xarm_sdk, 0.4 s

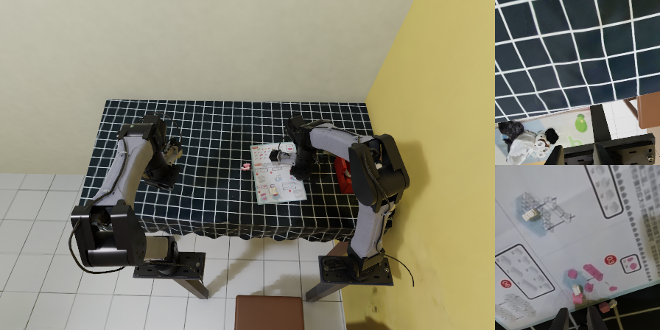R 310 -132 27, 0 -1 -100, 95 -32 0, 17. L 201 293 137, -1 0 -100, -25 -97 0, 25. Camera -174 30 879, 52 2 -85, 3 -100 -1
right.set_servo_cartesian([310.1, -132.4, 27.0, 179.9, 0.4, 71.6])
right.set_gripper_position(153)
left.set_servo_cartesian([200.8, 292.9, 137.0, -179.9, 0.6, -14.7])
left.set_gripper_position(235)

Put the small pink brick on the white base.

right.set_servo_cartesian([309.6, -132.1, 19.7, 180.4, 0.8, 71.7])
right.set_gripper_position(162)
left.set_servo_cartesian([200.8, 292.7, 137.0, -180.0, 0.5, -14.7])
left.set_gripper_position(242)
